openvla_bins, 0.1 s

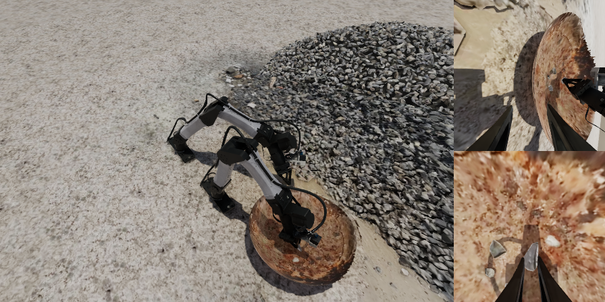R 281 373 1058, 35 82 45, -61 57 -55, 18. L 272 134 1188, 39 91 15, -1 16 -99, 49. Camera 1087, 0 -66 -75

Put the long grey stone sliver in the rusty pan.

128 128 128 129 128 128 103 128 128 128 128 128 128 133
